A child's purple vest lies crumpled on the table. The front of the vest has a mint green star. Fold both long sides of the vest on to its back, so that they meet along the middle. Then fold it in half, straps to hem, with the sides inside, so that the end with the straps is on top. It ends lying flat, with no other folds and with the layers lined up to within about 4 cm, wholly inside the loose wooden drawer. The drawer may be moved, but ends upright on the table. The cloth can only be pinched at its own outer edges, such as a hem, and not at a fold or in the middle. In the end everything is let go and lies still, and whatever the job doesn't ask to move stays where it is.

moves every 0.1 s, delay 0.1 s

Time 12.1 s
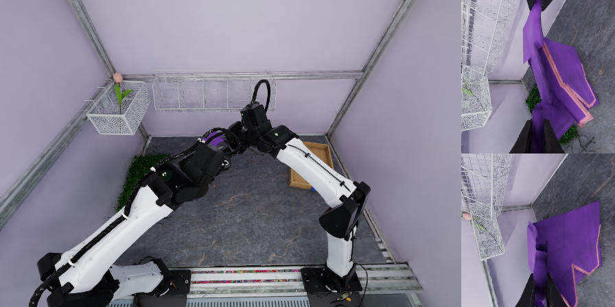C551 R492625370434553553542585467012 L472622337483557581548576456011

R485449509514492514490 L497456507515495496490
R505463497511494509490 L513469497513497492490
R521471489509496506490 L527476489511499489490
R535476483507497503490 L539480484511499485490
R530463484510497505490 L528479489511497484490
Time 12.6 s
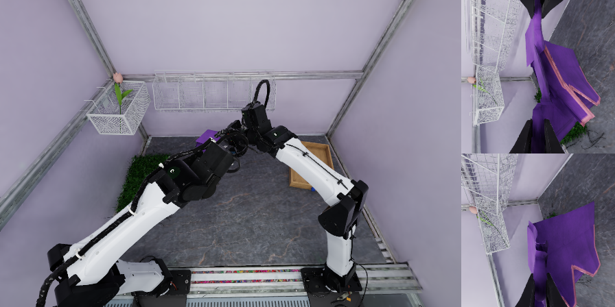C551 R490624371429549550539587471012 L474619336477553582542581459011

R528456483511496505490 L525482489510494481490
R529464481509496502490 L526486488509494478490
R533477479506496498490 L533491486508494477490
R526479483505496499490 L528489489508495478490
R526485483504496497490 L527492490507494477490
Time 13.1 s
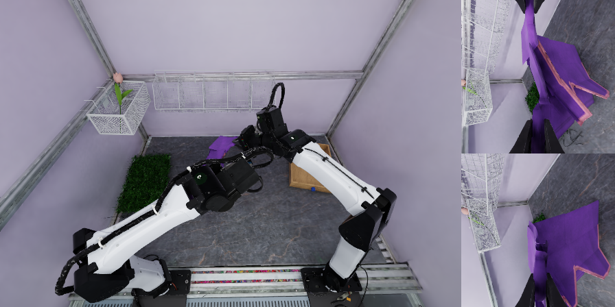C551 R504627364433555549545583468012 L487625329480556580545578456011

R526491481503495496490 L528495490506494476490
R531498478502496494490 L534500487505495475490
R525491483503496497490 L530496491505497477490
R524492484503496496490 L530501491504496476490
R524495484502496494490 L532506490502496474490
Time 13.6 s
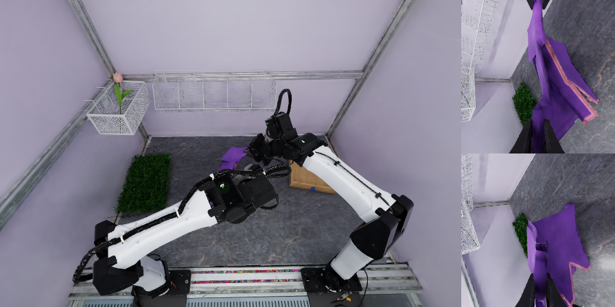C551 R514634358439566544555575463012 L496631324483559579554573457011

R529503482500496492490 L538515486500497473490
R523497485502497494490 L535510490500498475490
R523499487502497493490 L536511491500498474490
R524502487501497492490 L538512491500497472490
R528508486500498490490 L542518488499498471490
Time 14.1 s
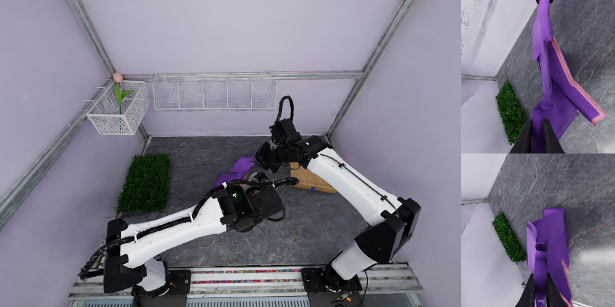C551 R523643353447577537565564459012 L502640319487565575562564455011

R523503489501498493490 L538510491500498474490
R522505489501498491490 L539511492499498473490
R522508490500498490490 L541513492498497471490
R524511490499498489490 L542518490498498471490
R526517489498498487490 L544521489497498470490
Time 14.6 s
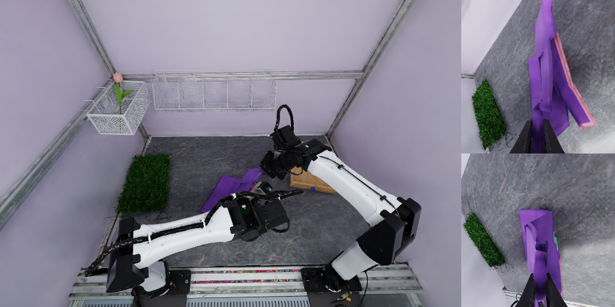C551 R530652348458586530574551456012 L509650315493569572570555454011

R526520490497499486490 L546522490496498468490
R523520492497499486490 L545517491496498468490
R522523493496499486490 L546518491496498468490
R522529494495498484490 L548519490496498468490
R522532493495498484490 L547519490495499470490
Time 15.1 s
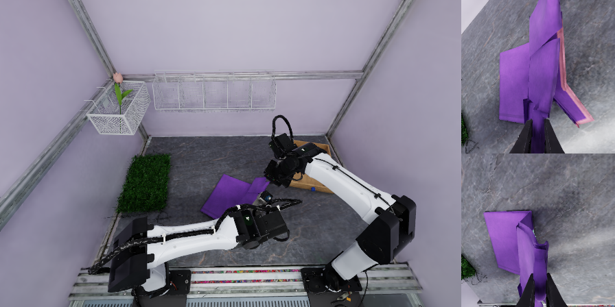C551 R539663343476595521582531452012 L516667310504575566579538452011

R523534492495498485490 L548519490496499471490
R523533492496499487490 L549518490497499471490
R522531494497499489490 L549517490498499472490
R515522499499499492490 L544507493499499474490
R512518502501498494490 L543501496499498475490
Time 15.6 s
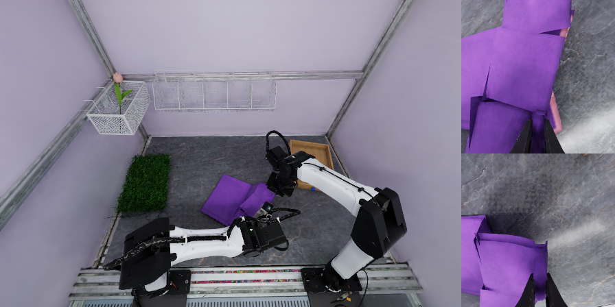C551 R548679337495599510587509451012 L523683305513579560583524450011

R510515504502499496490 L542496497500498476490
R510515503502499496490 L540496497500498477490
R508513503501499497490 L537496496500499479490
R507510504 L535493497500499480490
R505507505502499499490 L534489498501499480490
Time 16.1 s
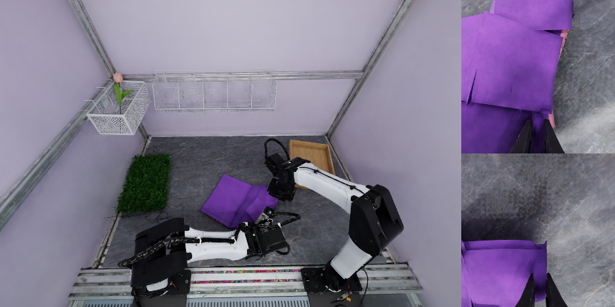C551 R552686335502600507588502452012 L528691304518580558586516451011

R505505505502500499490 L533488498501500481490
R504505505502500499490 L531488498501500482490
R504506504501499499490 L531489498501500482490
R505506503501499499490 L531489498501499482490
R504503504 L529486499501499483490
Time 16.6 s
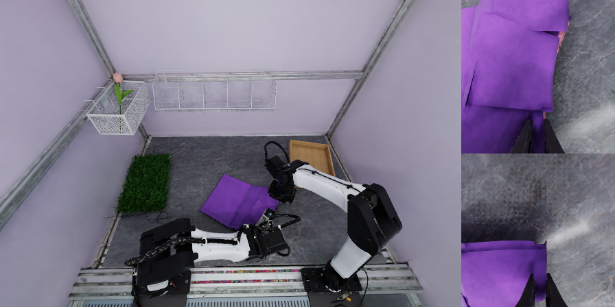C551 R553689335504600507588500452012 L530694303521580557586512451011

R502501504 L528483500502499483490
R501498506 L527481500502500484490
R501498505 L526481500502500484490
R501498505 L526480500502500485490
R501498505 L526480500502500485490
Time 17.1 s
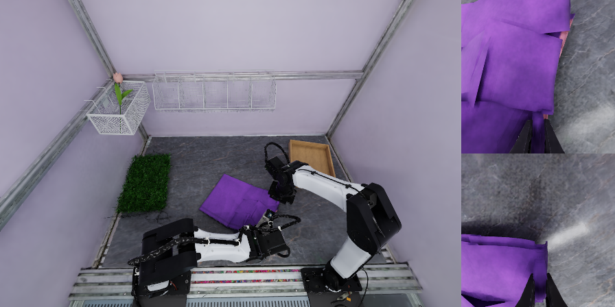C551 R554691335505600507588499452012 L531695303522579557587510451011

R501498504 L524481501502500486490
R500498503 L521482502502500487490
R500498502 L516484503501499490490
R500498501 L512486502501500492490
R500498501 L508488502501500495490
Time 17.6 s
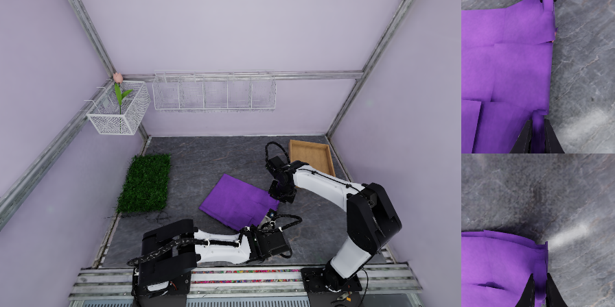C551 R554691336505600508588500453012 L535693302529577557587503451011

R500498500 L506491501501500497490
R499498500 L503495501
R499498500 L501498500
hold
hold
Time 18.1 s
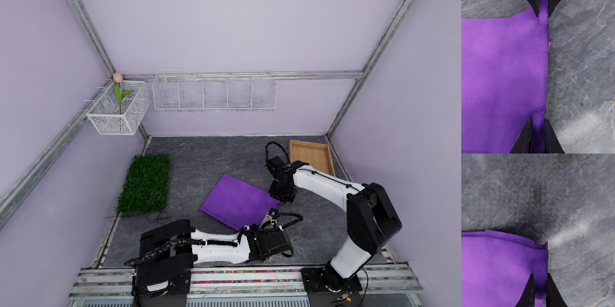C551 R554691336505600508588500453012 L537690303532575558587500451011

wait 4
L498501501
hold
hold
hold
L499504501
L500508501
L500508501500500500529
L500508501500500500529
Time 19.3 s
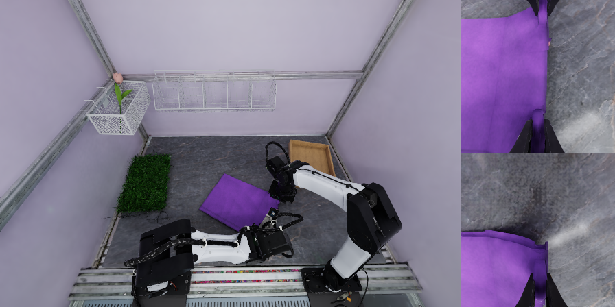C551 R554691336505600508588500453012 L537690302532575558587500451014

L499509500500500500523
L498509500
L498509500
L497509500
L497494500
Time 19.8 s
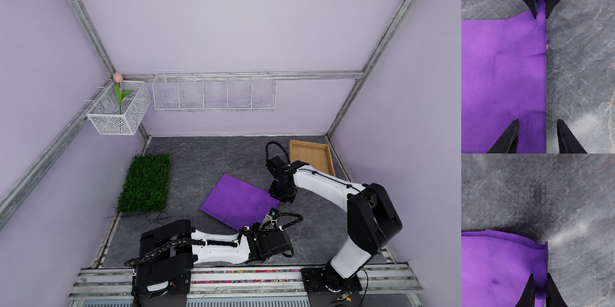C551 R554691336505600508588500453012 L538690303534574558587499451039

L497478500
L497469500
R500504501 L489462504500508502500
R500508501 L479461508499516503500
R500508501500500500529 L469467509498524505500
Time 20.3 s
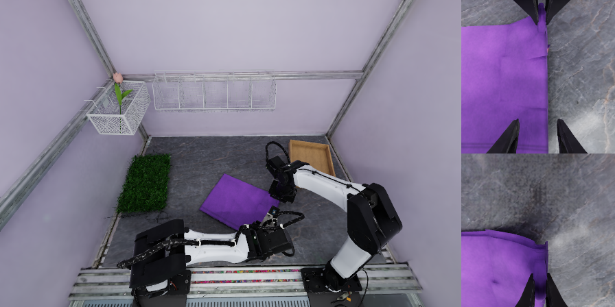C551 R554691336505600508588500453012 L536684303534575557586500449039

R500507500500500500529 L464477509498528508500
R500493499499500499523 L469486503497530509500
R500478499 L474490498497531509500
R500470499 L481493495497528508500
R497470491501493500500 L478493495497529507500
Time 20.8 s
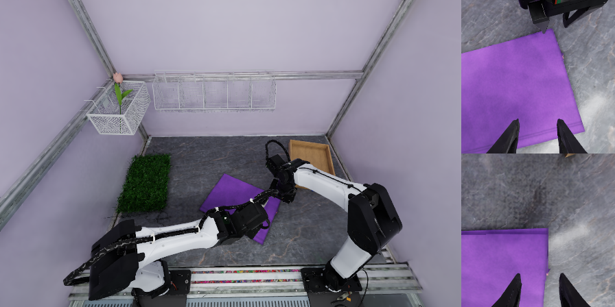C551 R553687337504600509588500453040 L523675310542578547571504430039

R495476480502485500500 L475493496497531507500
R492482471502477499500 L469493499497533507500
R489487469503473499500 L469493498497535507500
R489494469502471498500 L470496495496537507500
R490497471502471498500 L471497493496538506500
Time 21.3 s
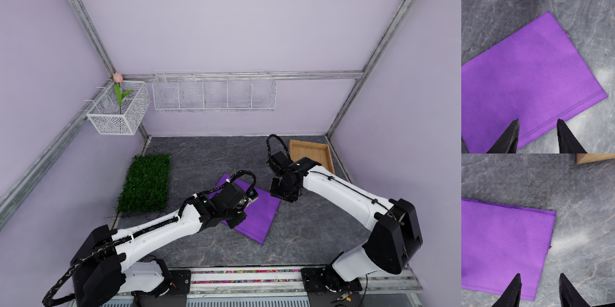C551 R549674331498599517595507471040 L509674314545584532548508413039

R489499473503471498500 L473494495496538504500
R488500473503471498500 L475494496497538503500
R487502474504471499500 L475498496496539503500
R486503475505471500500 L474504494496539504500
R485506476505471500500 L473507494495538503500
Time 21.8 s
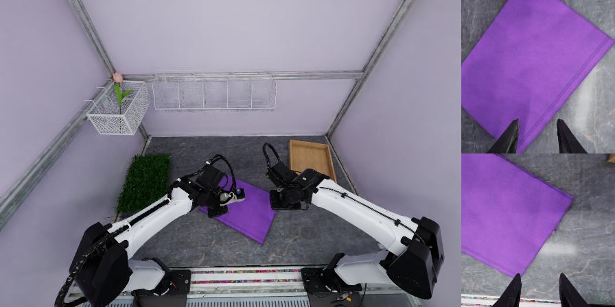C551 R545671319492598520600507505040 L495675319544589512514507401039

R483506477505471501500 L473507494495538503500
R481509478505470501500 L473509495495537502500
R481511478505470501500 L472510496495537501500
R480514477506470502500 L472513496495536501500
R480515477506471503500 L471515496495535501500
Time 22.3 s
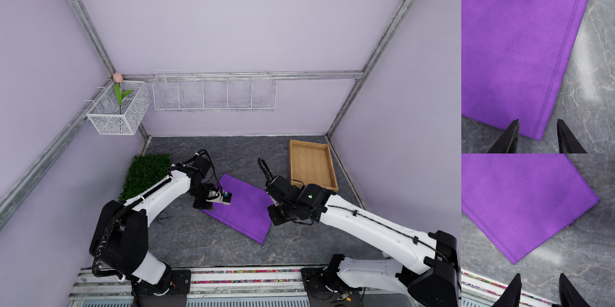C551 R541671310486596523593505536040 L483681323537593495479503402039

R479518477505471504500 L482508493495527499500
R478519478505471504500 L491501491496518498500
R477521479505471504500 L499494490497511498500
R478520480505474504500 L501492491497506498500
R479517483504477504500 L502492491497504498500
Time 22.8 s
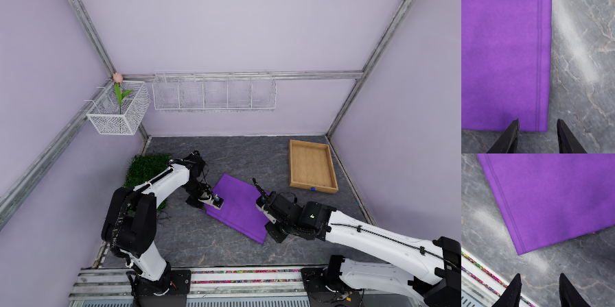C551 R536677299477595523573502568040 L475687324531594484453500412039

R481514487503481505500 L502492491496502498500
R483513489502485505500 L502493492496501498500
R486513490501487504500 L502495494497501498500
R487512490501488503500 L503497496498500498500
R487511491501489503500 L503498497
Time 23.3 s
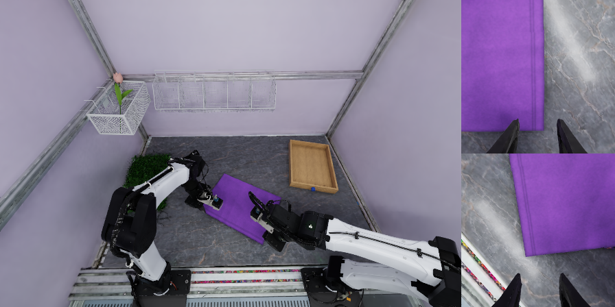C551 R533681295471593522559499580040 L474685323530593480451498413039

R488512490500490503500 L503498499
R489512490500490503500
R491511491500492503500
R492509493499493503500
R492507495499495503500
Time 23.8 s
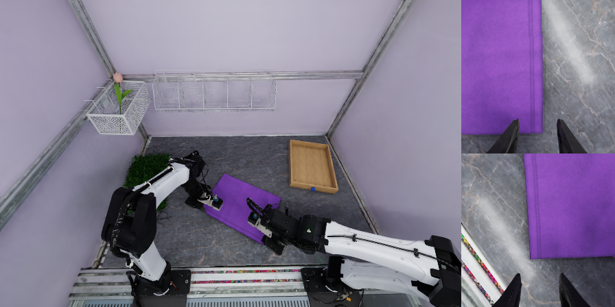C551 R531683293469593521553498585040 L475685322532593479451498413039

R493505495499496503500
R493506495498496502500
R494506495498497502500
R495506495498497502500
R497505497
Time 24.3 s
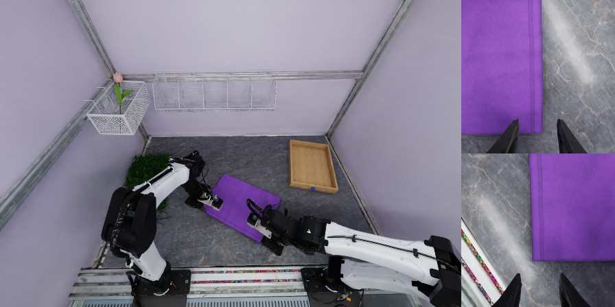C551 R530684293466592520550499586040 L475685322532592479451498413039

R498503498
R498501499
hold
hold
hold
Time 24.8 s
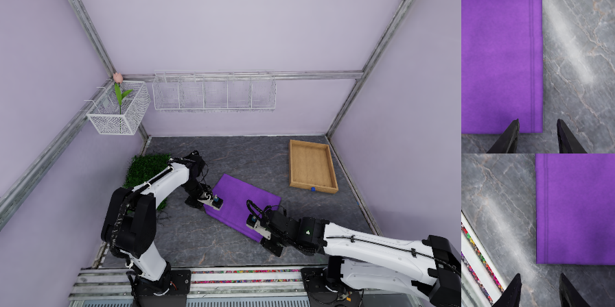C551 R529684292465592519549501587040 L475685322532593480451498413039

hold
hold
R495513503 L496513501
R490523506 L493523501
R490524506 L493525500
R488521506 L493526499
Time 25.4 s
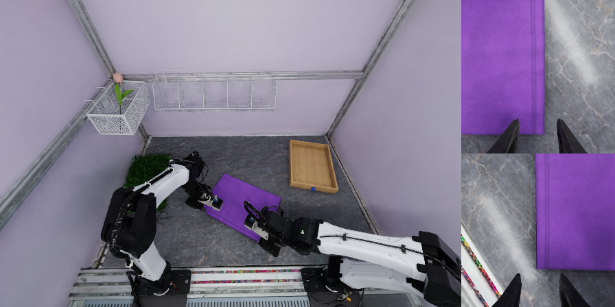C551 R528688292466592518549501587040 L475686323532593481451499413039

R486514507502500503500 L493526501
R486514507502500503500 L493528499
R489514505 L493526498498502501500
R491511504 L494523498
R494506503 L495518497
